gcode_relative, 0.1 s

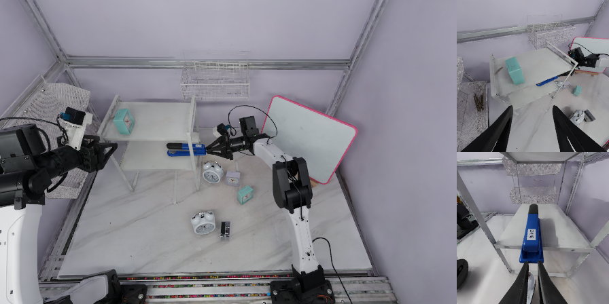R 476 4 173, -6 98 -21, 100 5 -1, 13. L 301 274 410, 82 -38 -42, -42 -91 0, 60. Camera -124 -47 879, 64 -3 -77, -2 -100 1

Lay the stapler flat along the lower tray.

T1 G91 G1 X-0.1 Y0.3 Z0.1 A0.0 B0.0 C0.0 S12.4
T2 G91 G1 X0.0 Y0.0 Z0.0 A0.0 B0.0 C0.0 S59.8
